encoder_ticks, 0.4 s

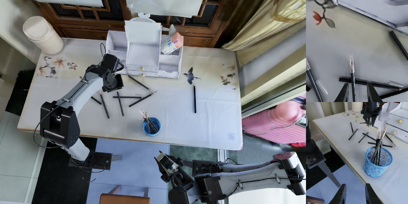R joints 108 56 31 -16 51 34, 46 -27 166, 59 69 -42, 76 -65 1, 30. L joints -14 107 79 -51 -1 -34, 379 218 69, 20 -3 -98, 33 -94 10, 29. Camera 51 0 885, 30 2 -95, 8 -100 0
3279,2687,2402,1863,2631,2432,30,1889,3261,2946,1472,2033,1665,29

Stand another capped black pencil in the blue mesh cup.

3279,2687,2402,1863,2631,2432,30,1899,3282,2945,1478,2043,1668,30
